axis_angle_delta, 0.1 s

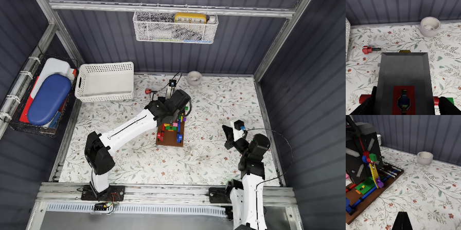R 271 -262 199, 84 49 -25, 50 -87 -1, 0. L 387 -15 237, 76 -5 -64, -7 -100 -1, 77. Camera -100 -15 981, 48 -1 -88, 2 -100 2

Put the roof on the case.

right rotation: 0.39 0.03 0.92 0.1
left position: -0.8 0.8 3.9; rotation: 0.59 0.39 -0.70 1.2; gripper: 7.8
